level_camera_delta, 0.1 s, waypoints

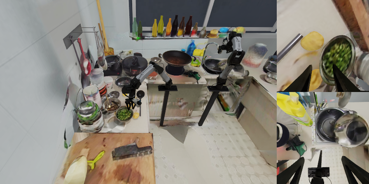R 934 710 1436, 2 89 45, 100 0 -4, 92. L -74 953 829, -10 84 -54, -69 -45 -57, 53. Camera 1019, 0 67 74, 100 1 0

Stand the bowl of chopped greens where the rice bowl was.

R500500500 L502503500501501500501
